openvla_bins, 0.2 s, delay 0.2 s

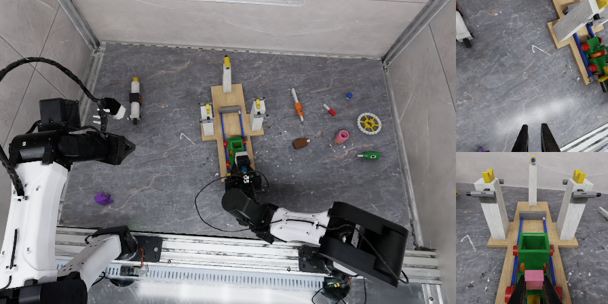R 33 27 777, -12 -80 59, 99 -11 5, 17. L -261 -13 674, 36 -4 93, 92 17 -35, 13. Camera 829, 1 -34 -94

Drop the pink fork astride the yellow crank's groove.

129 130 132 126 131 126 8 128 128 128 128 128 128 33
